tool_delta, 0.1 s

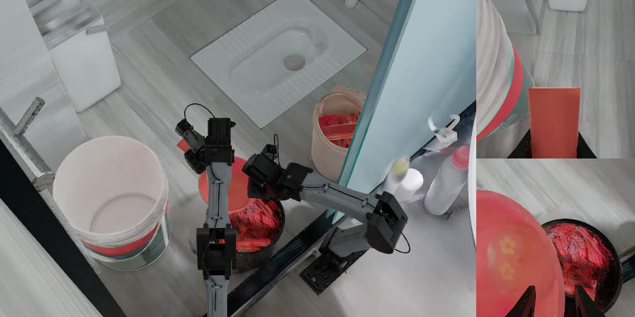R 54 1522 708, -29 88 38, 95 31 1, 38. L -133 1519 815, -50 75 44, 67 2 74, 32. Camera 1874, 0 89 47, 100 0 0

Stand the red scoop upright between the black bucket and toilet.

R503503502500500501499 L500500500500500500468
